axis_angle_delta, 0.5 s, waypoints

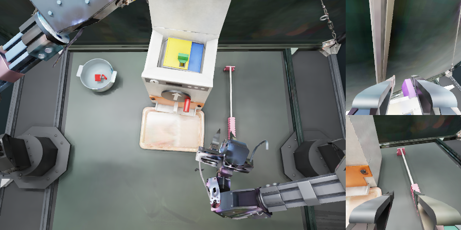R 73 -149 104, 86 -20 -47, -23 -97 0, 31. L 364 -21 396, 72 -46 -51, -40 -89 23, 27. Camera -5 0 703, 22 2 -98, 1 -100 -1

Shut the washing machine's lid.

right position: -1.4 -1.4 0.3; rotation: 0.02 -0.22 0.97 2.4; gripper: 3.2
left position: -0.5 0.0 0.5; rotation: -0.43 0.18 -0.88 0.5; gripper: 0.1
